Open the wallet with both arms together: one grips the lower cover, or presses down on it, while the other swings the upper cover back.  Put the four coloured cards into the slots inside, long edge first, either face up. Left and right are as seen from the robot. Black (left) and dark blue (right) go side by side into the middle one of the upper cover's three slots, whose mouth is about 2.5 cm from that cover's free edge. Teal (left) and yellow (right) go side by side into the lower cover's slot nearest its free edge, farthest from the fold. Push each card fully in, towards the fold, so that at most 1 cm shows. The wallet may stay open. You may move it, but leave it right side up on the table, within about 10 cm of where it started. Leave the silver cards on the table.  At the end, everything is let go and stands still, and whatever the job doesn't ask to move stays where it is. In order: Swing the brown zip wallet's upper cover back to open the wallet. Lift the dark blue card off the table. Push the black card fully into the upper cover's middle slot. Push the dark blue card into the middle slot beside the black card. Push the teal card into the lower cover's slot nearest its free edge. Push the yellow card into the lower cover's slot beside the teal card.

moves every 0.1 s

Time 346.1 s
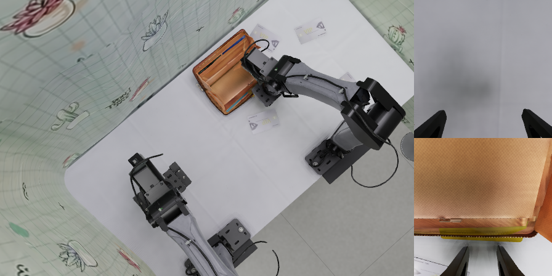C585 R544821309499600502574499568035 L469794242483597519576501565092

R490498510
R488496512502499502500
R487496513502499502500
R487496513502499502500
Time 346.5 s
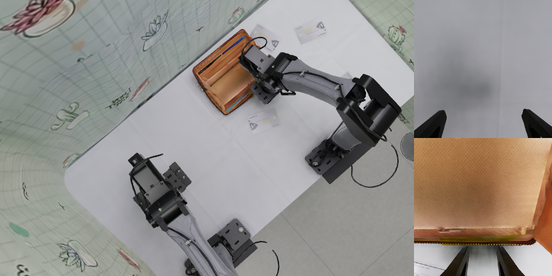C585 R543821311500600502574499567035 L469794242483597519576501565092

R488496513502499502500
R488496512502499502500
R489496512502499502500
R488496512503499503500
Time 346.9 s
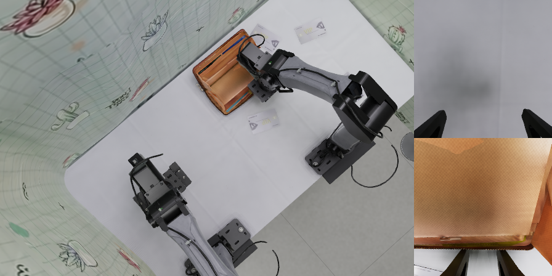C585 R542821312501600501574499567035 L469794242483597519576501565092

R488495513503499503500
R487495514504499504500
R486495514504498504500
R486495515505498504500
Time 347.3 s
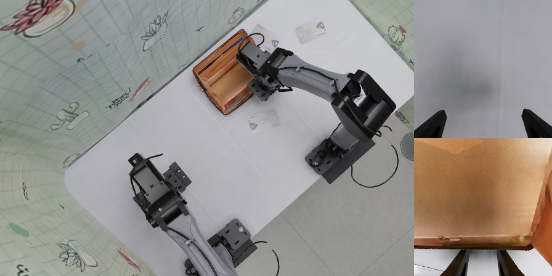C585 R542821312502600499574499567035 L469794242483597519576501565092

R485495516505498504500
R484495517505499505500
R484495517505499505500
R485494516505499505500
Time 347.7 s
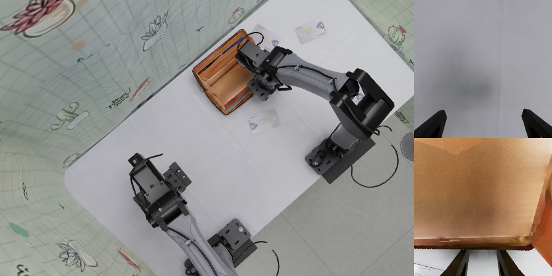C585 R542821312503600498574499567035 L469794242483597519576501565092

R485494516506499505500
R485494516506499505500
R484493516506499505500
R484493516506499505500
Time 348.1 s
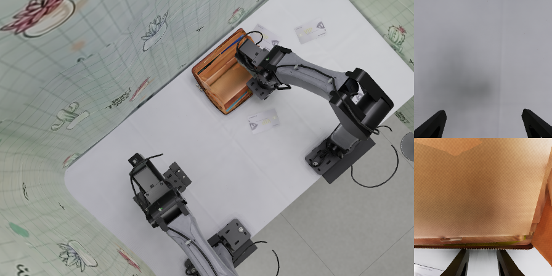C585 R542821313502600498574499568035 L469794242483597519576501565092

R486494514505499505500
R490496511505499504500
R491497509504499504500
R492497508504499503500
